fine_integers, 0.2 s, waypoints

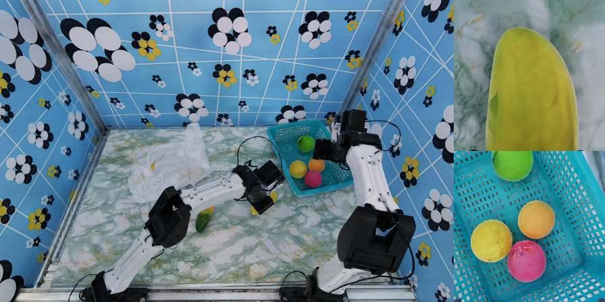R 404 -393 220, 53 -9 -85, -19 -98 -1, 83. L 314 -167 46, 19 -27 -94, -83 -56 -1, 59. Camera -117 -46 879, 63 1 -77, 0 -100 -1
40381,-39339,21997,29636,-2914,8581,8317,31440,-16711,4646,26102,-13876,4479,5929

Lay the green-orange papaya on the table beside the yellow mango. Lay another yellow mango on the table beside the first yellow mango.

37535,-32522,20954,30334,-3637,7669,8322,31972,-9838,12228,26305,-13213,5598,5972
